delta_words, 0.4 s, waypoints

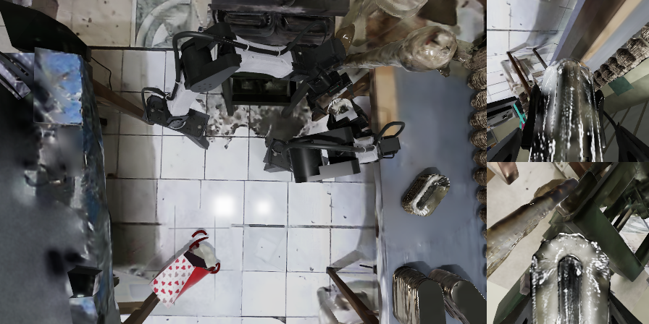R 350 775 230, -9 44 90, -70 61 -37, 67. L 321 741 235, 73 54 -43, 69 -58 44, 91. Camera 860, 3 100 6, 100 -3 0

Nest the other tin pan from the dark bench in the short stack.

R right 23 up 2 near 28 tipnear 2 ccw 1 tipright 3 close 41 L left 22 up 14 away 11 tipaway 0 open 1
